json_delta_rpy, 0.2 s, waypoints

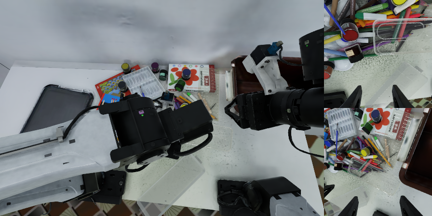R 198 -152 208, 33 33 -89, 31 -92 -23, 61. L 123 28 119, 15 -5 -99, -14 -99 3, 45. Camera 50 2 557, 36 8 -93, 8 -100 -5

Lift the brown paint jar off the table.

{"right": {"position": {"x": 0.0, "y": -0.1, "z": 0.0}}, "left": {"position": {"x": 38.3, "y": 42.5, "z": -27.8}, "rotation": {"roll": 4.9, "pitch": 4.9, "yaw": 17.4}, "grip": 0.47}}
